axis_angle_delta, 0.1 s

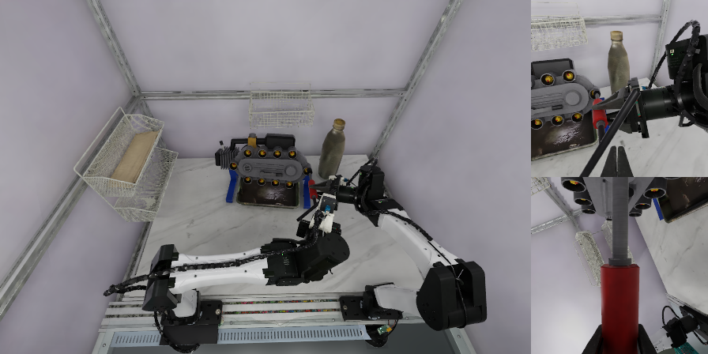R 323 -118 272, 36 90 -25, -40 -9 -91, 24. L 191 -107 360, 92 -35 -19, -36 -93 0, 0. Camera -118 58 881, 64 -1 -77, -2 -100 0

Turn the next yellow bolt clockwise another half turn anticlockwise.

right position: -1.2 0.1 -0.1; rotation: 0.02 -0.33 0.94 0.9; gripper: 0.0
left position: -0.1 1.6 -0.7; rotation: 0.86 0.18 0.48 1.9
